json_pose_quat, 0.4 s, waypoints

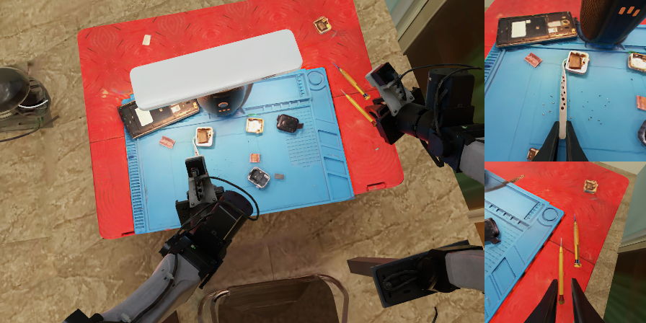R 351 -307 47, 61 23 -76, 42 -91 6, 20. L 290 79 14, 72 -5 -69, -7 -100 0, 10. Camera 140 37 817, 22 -6 -97, -27 -96 0
{"right": {"position": [0.351, -0.307, 0.047], "rotation": [0.048, -0.914, -0.210, -0.344], "gripper": 0.020}, "left": {"position": [0.290, 0.079, 0.014], "rotation": [0.014, 0.920, -0.030, 0.391], "gripper": 0.010}}

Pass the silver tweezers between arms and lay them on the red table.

{"right": {"position": [0.351, -0.305, 0.049], "rotation": [0.052, -0.911, -0.218, -0.346], "gripper": 0.021}, "left": {"position": [0.297, 0.068, 0.045], "rotation": [0.049, 0.906, -0.013, 0.421], "gripper": 0.000}}
